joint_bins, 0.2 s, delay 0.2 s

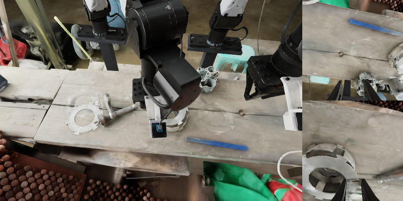R joints 37 129 105 -65 0 25, 350 31 49, 1 1 -100, 19 -98 0, 26. L joints 5 107 92 -78 0 -8, 336 259 138, -4 1 -100, 21 -98 -1, 35. Camera 574 52 430, -54 -7 -84, -13 99 0

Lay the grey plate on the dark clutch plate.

128 130 129 127 128 129 41 128 128 128 128 128 128 95
